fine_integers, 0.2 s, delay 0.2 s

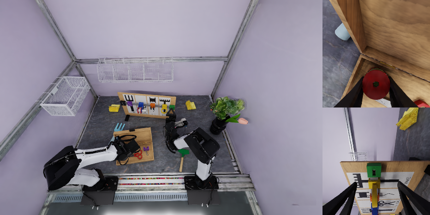R 411 -138 167, 99 -12 -1, -1 0 -100, 84. L 195 196 21, 44 25 -87, 49 -87 0, 47. Camera -120 -66 886, 63 0 -77, -1 -100 -1
41148,-13832,16745,-11623,13092,-12980,8415,19462,19558,2078,-28153,-7389,-7565,4728

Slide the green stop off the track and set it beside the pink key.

41068,-13825,17316,-11501,13033,-12991,8416,19479,19565,2099,-28153,-7389,-7565,4032
